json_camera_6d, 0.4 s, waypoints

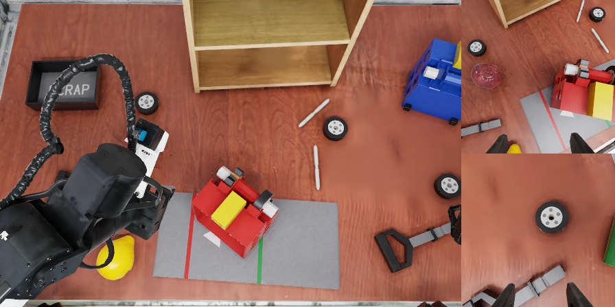R 422 109 770, 3 -21 98, 97 25 2, 45. L -116 47 640, 29 -21 93, 89 41 -19, 53. Camera 855, 0 -37 -93
{"right": {"position": [0.422, 0.109, 0.770], "rotation": [0.248, -0.946, -0.209, 0.968, 0.248, 0.023], "gripper": 0.045}, "left": {"position": [-0.116, 0.047, 0.640], "rotation": [0.342, -0.888, -0.308, 0.892, 0.409, -0.190], "gripper": 0.053}}

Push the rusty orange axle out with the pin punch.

{"right": {"position": [0.474, 0.110, 0.789], "rotation": [0.272, -0.887, -0.372, 0.940, 0.328, -0.096], "gripper": 0.046}, "left": {"position": [-0.069, 0.065, 0.652], "rotation": [0.367, -0.820, -0.440, 0.847, 0.490, -0.207], "gripper": 0.052}}
